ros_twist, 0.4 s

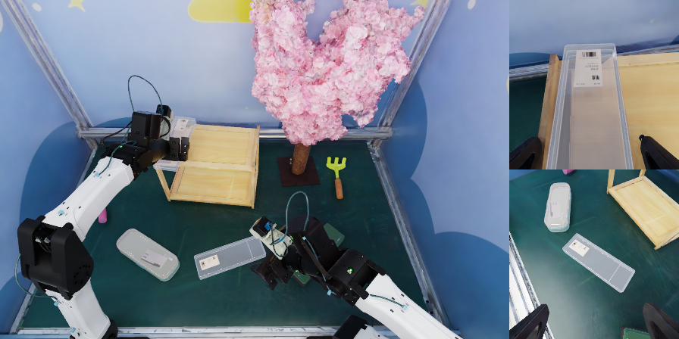R 182 -94 203, 42 62 -67, 83 -56 0, 91. L 512 178 243, 78 -12 -61, -16 -99 -1, 92. Camera -112 -62 890, 63 -1 -78, -1 -100 1

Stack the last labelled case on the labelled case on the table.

right_twist: {linear: {x: 0.000, y: 0.000, z: 0.000}, angular: {x: 0.00, y: 0.00, z: 0.00}}
right_gripper: {position: 0.092}
left_twist: {linear: {x: 0.001, y: 0.000, z: 0.001}, angular: {x: 0.00, y: -0.01, z: 0.00}}
left_gripper: {position: 0.050}
